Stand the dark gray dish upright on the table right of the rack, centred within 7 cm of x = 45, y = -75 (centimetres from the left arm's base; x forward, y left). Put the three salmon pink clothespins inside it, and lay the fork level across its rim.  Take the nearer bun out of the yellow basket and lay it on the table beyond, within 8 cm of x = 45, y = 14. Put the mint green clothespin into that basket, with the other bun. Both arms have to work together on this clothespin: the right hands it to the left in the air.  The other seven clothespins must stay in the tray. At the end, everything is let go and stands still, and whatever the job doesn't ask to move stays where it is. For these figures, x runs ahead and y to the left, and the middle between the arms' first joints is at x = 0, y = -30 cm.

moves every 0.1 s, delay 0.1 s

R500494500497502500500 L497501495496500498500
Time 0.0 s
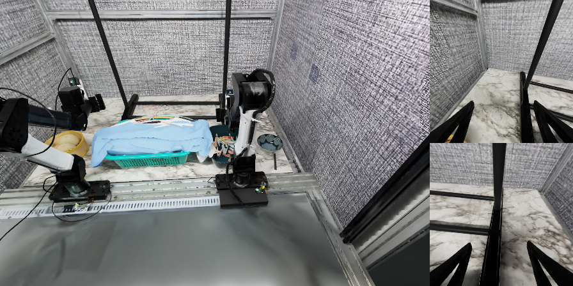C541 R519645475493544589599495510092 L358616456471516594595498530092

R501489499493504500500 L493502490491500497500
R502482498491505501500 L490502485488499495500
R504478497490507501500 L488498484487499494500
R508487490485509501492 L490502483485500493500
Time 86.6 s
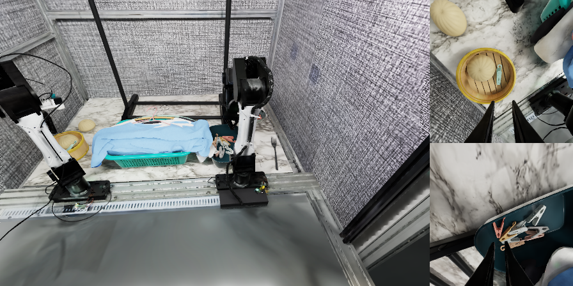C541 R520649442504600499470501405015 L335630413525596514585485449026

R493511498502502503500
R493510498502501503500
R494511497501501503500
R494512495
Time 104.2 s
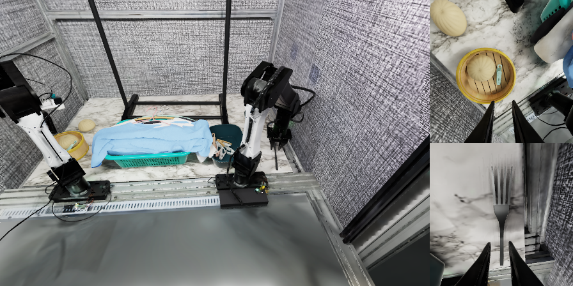C541 R571663421500600500599500485029 L335630413525596514585485449026

R501515499
R501514499499499501500
R501510499
R502507499
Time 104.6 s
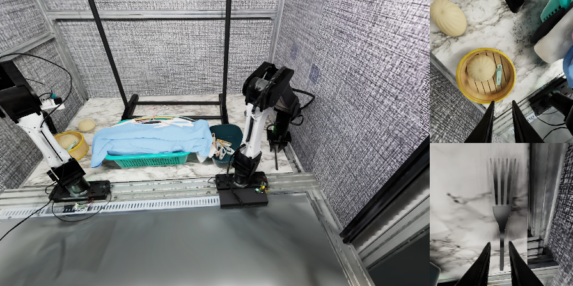C541 R571665421500600500599500486029 L335630413525596514585485449026

R501506499
R501505499
R500505499
R500505498
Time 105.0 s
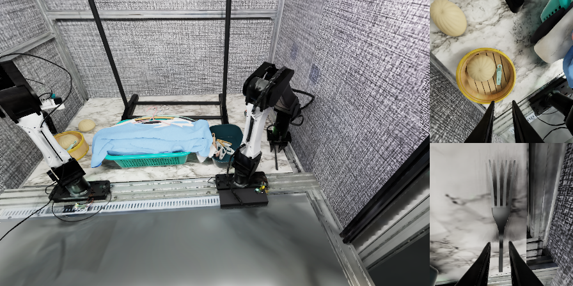C541 R571666421500600499599500486029 L335630413525596514585485449026

R500504498
R500502499
hold
hold
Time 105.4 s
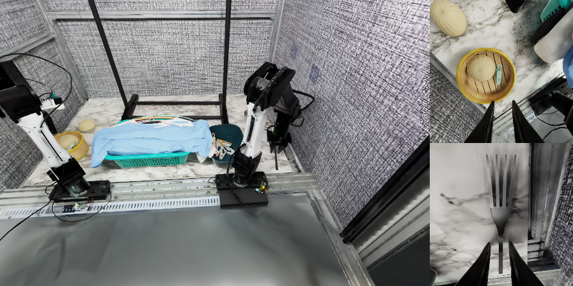C541 R571667421499600499599500486029 L335630413525596514585485449026

hold
R500500500500500500471
R500500501500500500471
R500500500500500500488
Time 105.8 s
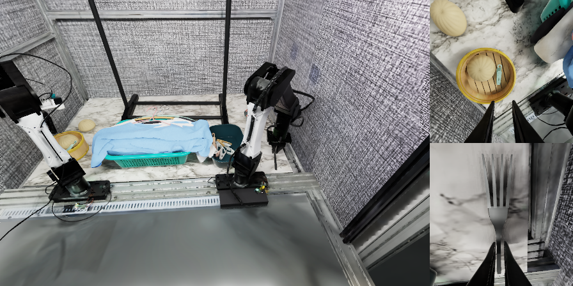C541 R571667421499600499599500486010 L335630413525596514585485449026

R500500500500500500490
R500500500500500500490
R500500500500500500490
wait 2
R500491500
R500483500
R500472500
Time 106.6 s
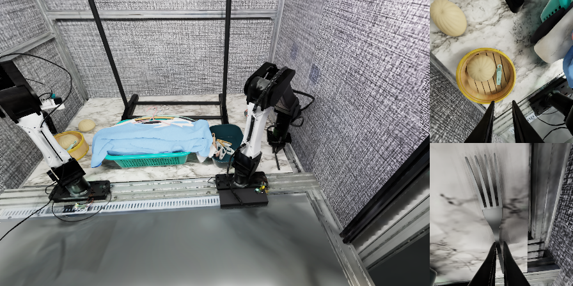C541 R571666421498600498599501486010 L335630413525596514585485449026

R501462501
R502456501
R500456499
R497469497
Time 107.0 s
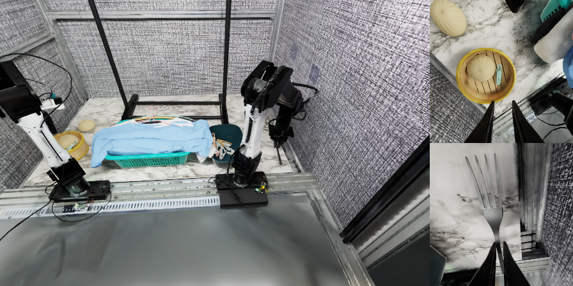C541 R572656422500600500599500486010 L335630413525596514585485449026

R496481495
R496490495
R498492497
R500492499
